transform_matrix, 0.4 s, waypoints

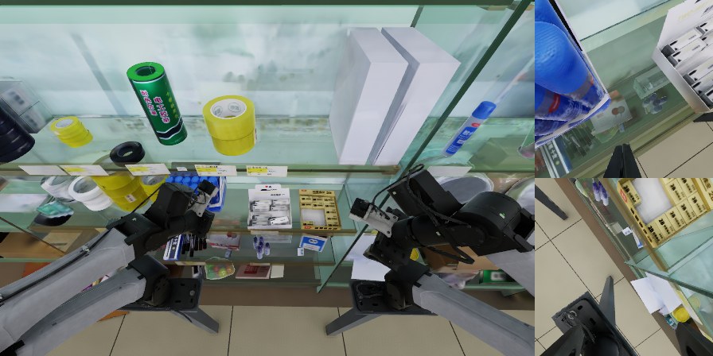R 93 -237 149, 28 23 -93, 82 -56 11, 78. L 204 199 72, 59 -34 -73, -51 -86 -1, 2. Camera -140 19 656, 65 1 -76, 1 -100 0
right matrix: 0.498 0.821 0.279 0.093 0.797 -0.560 0.226 -0.237 0.342 0.110 -0.933 0.149; gripper: 0.078
left matrix: 0.627 -0.505 0.593 0.204 -0.373 -0.863 -0.341 0.199 0.684 -0.008 -0.729 0.072; gripper: 0.002

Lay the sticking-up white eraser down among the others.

right matrix: 0.670 0.650 0.358 0.117 0.621 -0.755 0.208 -0.187 0.406 0.083 -0.910 0.129; gripper: 0.077
left matrix: 0.570 -0.537 0.623 0.222 -0.359 -0.844 -0.399 0.189 0.739 0.004 -0.673 0.076; gripper: 0.001
